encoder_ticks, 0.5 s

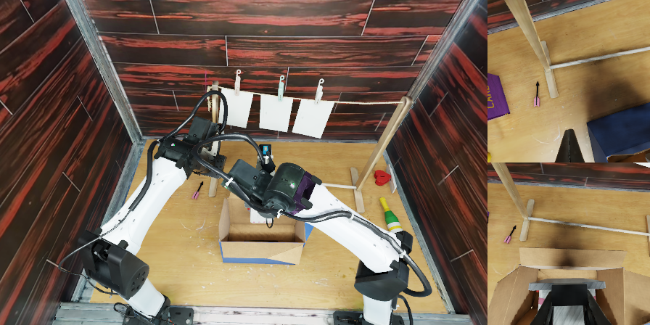R joints 66 112 133 -89 38 54, 272 9 323, 67 -1 -74, 2 -100 3, 30. L joints -22 93 98 -61 -3 -5, 382 157 270, 53 -16 -83, -29 -96 0, 0. Camera -101 53 893, 63 2 -78, 3 -100 0
2799,3324,3562,1032,2484,2667,30,1798,3107,3164,1354,2011,1989,0

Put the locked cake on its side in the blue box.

2796,3337,3519,1091,2495,2674,0,1798,3107,3163,1354,2011,1989,1
